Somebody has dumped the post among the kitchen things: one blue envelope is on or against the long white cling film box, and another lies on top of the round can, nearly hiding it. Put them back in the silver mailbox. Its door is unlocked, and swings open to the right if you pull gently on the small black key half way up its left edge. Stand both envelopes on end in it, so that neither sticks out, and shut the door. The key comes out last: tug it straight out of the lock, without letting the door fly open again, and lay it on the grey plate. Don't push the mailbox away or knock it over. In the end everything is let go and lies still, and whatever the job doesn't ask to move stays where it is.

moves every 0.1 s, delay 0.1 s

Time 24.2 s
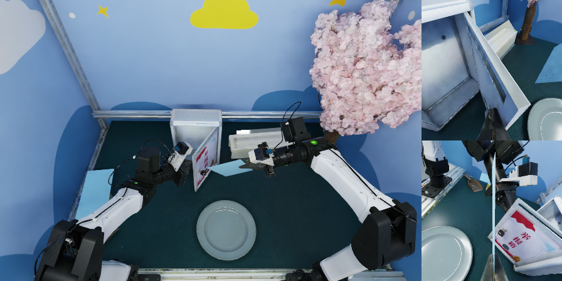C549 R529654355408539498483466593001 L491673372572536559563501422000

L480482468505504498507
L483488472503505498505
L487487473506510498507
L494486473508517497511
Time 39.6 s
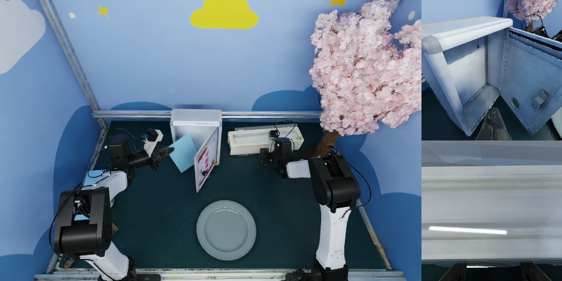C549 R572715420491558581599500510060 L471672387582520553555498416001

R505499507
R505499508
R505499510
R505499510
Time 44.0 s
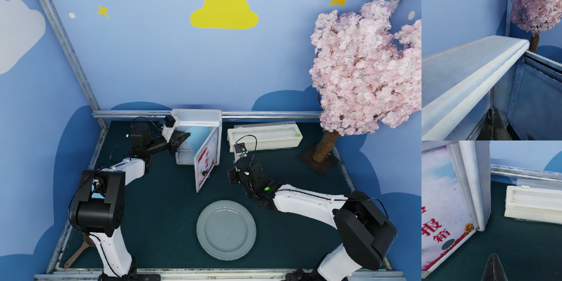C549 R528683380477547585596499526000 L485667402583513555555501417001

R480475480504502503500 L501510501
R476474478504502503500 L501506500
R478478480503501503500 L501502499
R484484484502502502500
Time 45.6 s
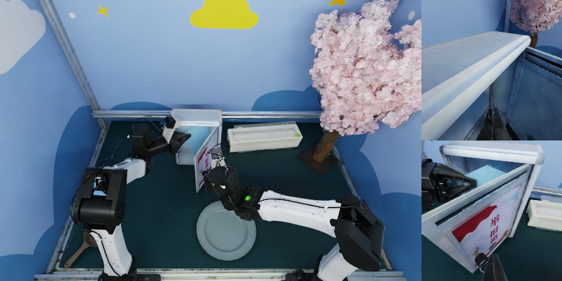C549 R506670368472538588595500531000 L486669403584513553554499416001

R501501495
R501501495
R501501495
R501500496
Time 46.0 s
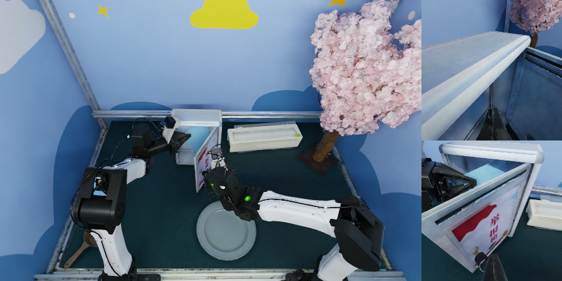C549 R506671368472538588595499530000 L486669403584513553554499416001

R501500498
hold
hold
hold
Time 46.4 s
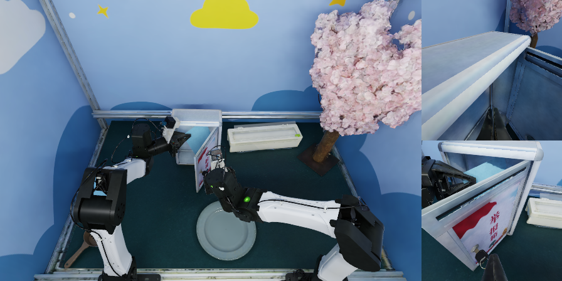C549 R507671367473539588596500529000 L486670403584513553554499416001

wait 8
L500504501
L500507501
L500509501
L500511501
L500512502
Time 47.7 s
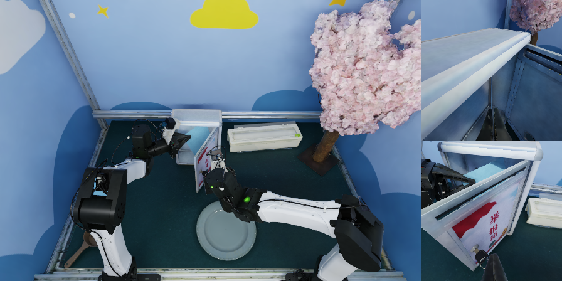C549 R507671367473539588596500529000 L486671402584513553554498416001

L500512503
L500509503
L500505503
L500502503
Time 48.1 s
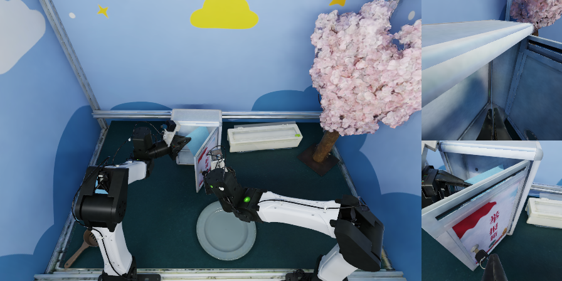C549 R507671367473539588596500529000 L486674402584514553554497416001

L500502503502499500514
L500502503502499500512
L500503503501499500509
L499502502
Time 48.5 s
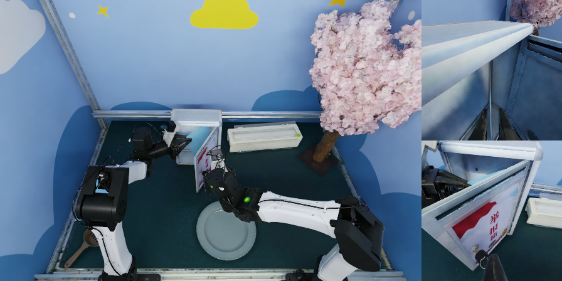C549 R507671367473539588596500529000 L486674402583513553554498416013

L499501502
hold
hold
hold
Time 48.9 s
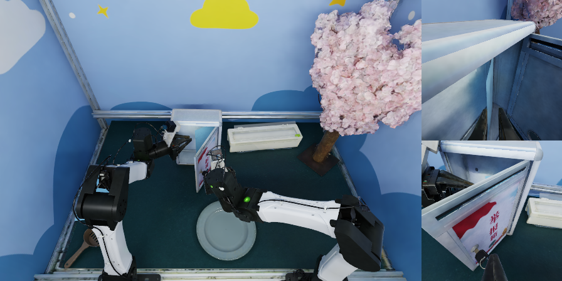C549 R507671367473539588596500529000 L486675403583513554555498416013

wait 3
L492500493
L483500487
L477500478
L474492473
L477482464506502500500
L482478458508503501500
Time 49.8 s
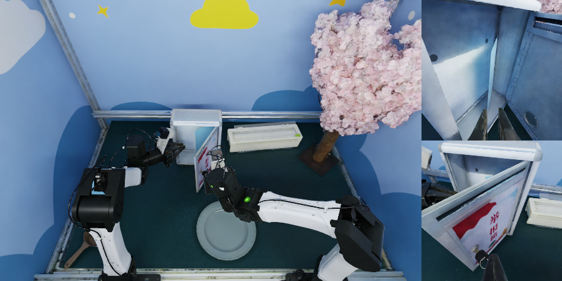C549 R507671367473539588596500529000 L478681397581517556558493419013

L489479466508504501500
L489484478506499507500
L487489488503493512500
L482497491500488516505
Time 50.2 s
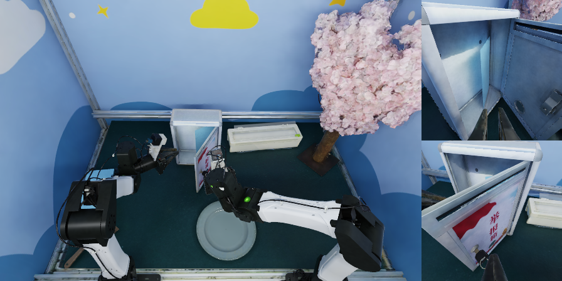C549 R507671367473539588596500529000 L474678389580517557559498419013

L477502493498484519505
L474509496496482520506
L473513496494481521500
L473513495493481521505
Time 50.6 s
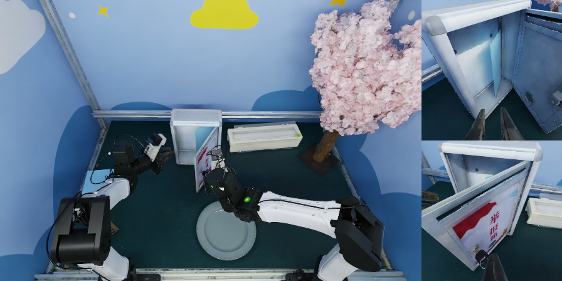C549 R507671367473539588596500529000 L468676388567529568569509428019

L473512494493481521500
L474509494494481521505
L475506494495481521500
L475503494495481522505
